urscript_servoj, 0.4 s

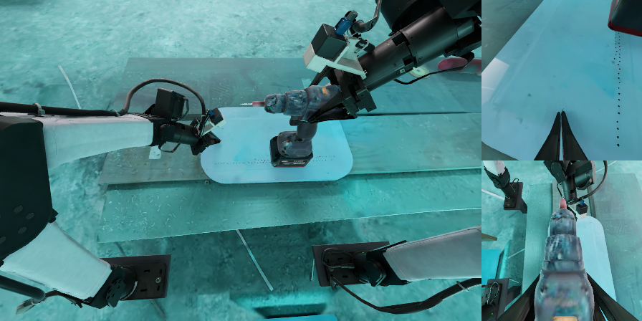R joints 12 102 111 -88 -38 -72, 316 -135 434, 2 64 -76, 100 -3 0, 54. L joints -17 114 65 -9 38 43, 391 78 198, 21 -71 -67, -95 -30 2, 0. Camera 87 23 685, 42 -4 -91, -5 -100 2
servoj([0.2114, 1.7812, 1.9412, -1.5389, -0.6661, -1.2586]) # right
rq_move(105) # right
servoj([-0.3045, 1.9891, 1.1320, -0.1656, 0.6654, 0.7590]) # left
rq_move(255) # left

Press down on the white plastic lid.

servoj([0.2124, 1.7642, 1.8655, -1.4872, -0.6903, -1.2618]) # right
rq_move(219) # right
servoj([-0.3126, 2.0346, 1.1184, -0.1740, 0.6163, 0.7583]) # left
